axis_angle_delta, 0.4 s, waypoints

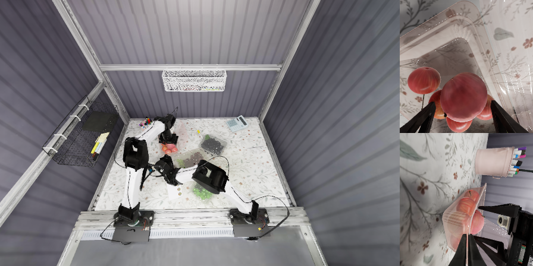R 352 177 60, 90 27 -34, 32 11 94, 4. L 449 159 64, 9 -1 -100, -11 -99 0, 76. Camera -129 -41 889, 63 -1 -78, -2 -100 0

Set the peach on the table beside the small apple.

right position: 0.0 0.0 0.0; rotation: -0.74 -0.02 -0.67 0.1; gripper: 0.0
left position: 0.0 0.2 -1.6; rotation: 0.38 0.69 0.61 0.1; gripper: 7.6
